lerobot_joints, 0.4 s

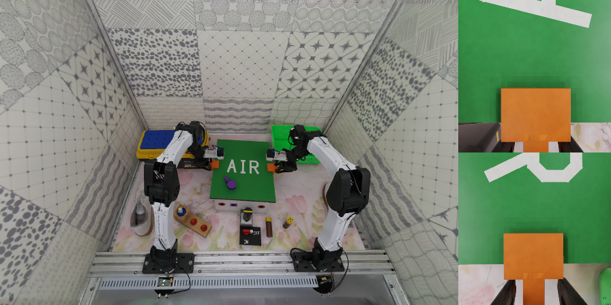R joints 9 110 98 -71 -24 -77, 377 -178 147, 4 43 -90, 100 -6 2, 41. L joints -11 121 111 -78 24 83, 397 156 137, -5 -42 -90, -100 8 1, 40. Camera -132 80 886, 63 -2 -77, -1 -100 2
{"right_j1.pos": 8.8, "right_j2.pos": 109.8, "right_j3.pos": 97.6, "right_j4.pos": -70.7, "right_j5.pos": -24.5, "right_j6.pos": -77.0, "right_grip.pos": 45, "left_j1.pos": -11.1, "left_j2.pos": 120.8, "left_j3.pos": 111.5, "left_j4.pos": -77.8, "left_j5.pos": 24.2, "left_j6.pos": 82.8, "left_grip.pos": 44}

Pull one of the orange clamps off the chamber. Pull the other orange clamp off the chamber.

{"right_j1.pos": 9.2, "right_j2.pos": 109.8, "right_j3.pos": 96.7, "right_j4.pos": -70.2, "right_j5.pos": -24.5, "right_j6.pos": -76.2, "right_grip.pos": 44, "left_j1.pos": -11.1, "left_j2.pos": 119.3, "left_j3.pos": 110.3, "left_j4.pos": -76.7, "left_j5.pos": 24.0, "left_j6.pos": 82.0, "left_grip.pos": 44}
